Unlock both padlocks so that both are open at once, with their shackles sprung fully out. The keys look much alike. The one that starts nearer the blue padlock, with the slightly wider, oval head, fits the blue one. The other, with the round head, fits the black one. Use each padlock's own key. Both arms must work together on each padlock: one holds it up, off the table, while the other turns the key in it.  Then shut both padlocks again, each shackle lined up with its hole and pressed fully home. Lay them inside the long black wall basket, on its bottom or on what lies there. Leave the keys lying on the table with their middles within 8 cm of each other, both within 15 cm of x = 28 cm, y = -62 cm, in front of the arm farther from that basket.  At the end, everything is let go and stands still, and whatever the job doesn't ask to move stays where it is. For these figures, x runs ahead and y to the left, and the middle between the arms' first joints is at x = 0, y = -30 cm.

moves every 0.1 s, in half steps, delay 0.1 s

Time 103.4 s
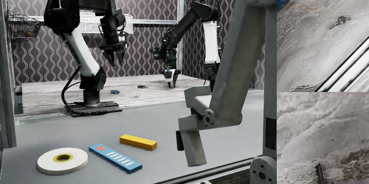C512 R546566594506600497404507529021 L478528527519596521592490463037

R500504500499498498480 L510486505508504493500
R500504500 L510486505508504493500
R500504500 L510486505507504491500
R500504500 L510486505507504491500
R500504500 L512486504507504491500
R500504500 L512486504507504491500
R500504500 L512486504507504491500
R500504500 L510486505507504491500
R500504500 L510486505508504493500
R500504500 L510486505508504493500
R500504500 L510486505507504491500
R500504500 L510486505507504491500
R500504500 L512486504507504491500
R500504500 L512486504507504491500
R500504500 L512486504508504493500
R500504500 L510486505508504493500
R500504500 L510486505507504491500
R500504500 L510486505507504491500
R500504500 L512486504507504491500
R500504500 L512486504507504491500
R500504500 L512486504507504491500
R500504500 L510486505507504491500
R500504500 L510486505507504491500
R500504500 L510486505508504493500
R500504500 L510486505508504493500
R500504500 L510486505507504491500
R500486500 L510486505507504491500
R498468501500500500490 L512486504507504491500
R504456500501506502490 L512486504507504491500
R507448502501510504490 L512486504508504493500
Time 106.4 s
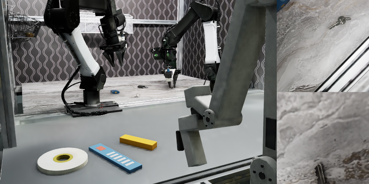C512 R547566594507600497404508528021 L478529527519596521592490463037

R518454502503524507490 L510486505508504493500
R527462502506536509490 L510486505507504491500
R533474502506546509490 L510486505507504491500
R538484494503548507490 L512486504507504491500
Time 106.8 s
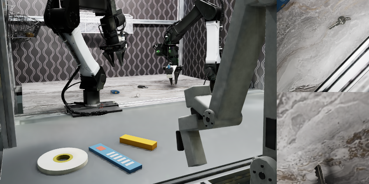C512 R550561595505600498407506537021 L478529527519596521592490463037

R536490492501548508490 L512486504507504491500
R530490495504548509490 L510486505507504491500
R514490499504534509490 L510486505507504491500
R504494500504526509490 L510486505508504493500
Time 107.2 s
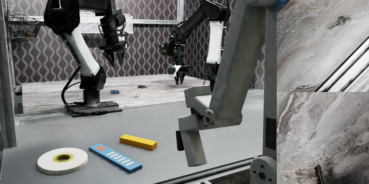C512 R557561594505600498417505556021 L478529527519596521592490463037

R499498503504522509490 L510486505508504493500
R498504501504518509490 L510486505507504491500
R494506502504512509490 L510486505507504491500
R491502504504508511490 L512486504507504491500
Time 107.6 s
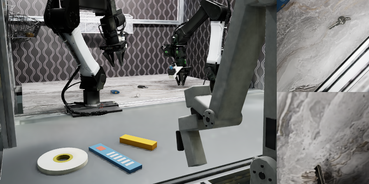C512 R559563594505600498422505563021 L478529527519596521592490463037

R490504506504506509490 L512486504507504491500
R489506504504506509490 L510486505508504493500
R489504504504506509490 L510486505507504491500
R490502502501506508490 L510486505507504491500
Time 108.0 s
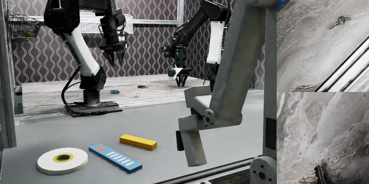C512 R558565594503600499423503563020 L478529527519596521592490463037

R490498502500506506490 L512486504507504491500
R490496502500506506490 L510486505508504493500
R492496501500506506490 L510486505508504493500
R492496501500506506490 L510486505507504491500
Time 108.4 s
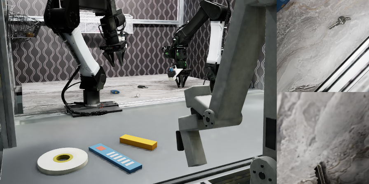C512 R558565594503600499423503564020 L478529527519596521592490463037

R492496501500504506490 L510486505507504491500
R492496501500504506490 L512486504507504491500
R494496500500504506490 L512486504507504491500
R494496500500504506490 L512486504507504491500
R494496500500504506490 L510486505507504491500
R494494500500504506490 L510486505508504493500
R494494500500504506490 L510486505508504493500
R494494500500504504490 L510486505507504491500
R494494500500504504490 L510486505507504491500
R494494500500504506490 L512486504507504491500
R494494500500504504490 L512486504507504491500
R493494498500504504490 L510486505507504491500
R494494500500504504490 L510486505508504493500
R494494500500504504490 L510486505508504493500
R494494500500504504490 L510486505507504491500
R494494500500504506490 L510486505507504491500
R494494500500504506490 L512486504507504491500
R494494500500504504490 L512486504507504491500
R494494500500504504490 L510486505508504493500
R494494500500504504490 L510486505508504493500
R494496500500504504490 L510486505507504491500
R494498500500504504490 L510486505507504491500
R494500500500504504490 L512486504507504491500
R494502500500504504490 L512486504507504491500
R494502500500504504517 L512486504507504491500
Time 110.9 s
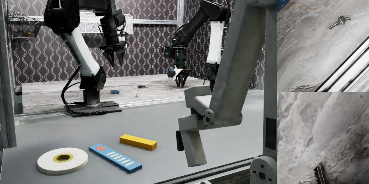C512 R558565594502600499423502564020 L478529527519596521592490463037

R496500500500504504517 L510486505507504491500
R496500500500504504514 L510486505508504493500
L510486505508504493500
L510486505507504491500
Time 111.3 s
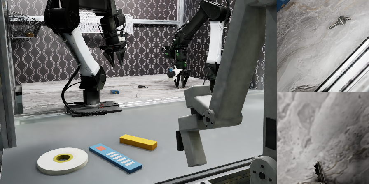C512 R558566594502600499423502564035 L478529527519596521592490463037

L510486505507504491500
L512486504507504491500
L512486504507504491500
L512486504508504493500
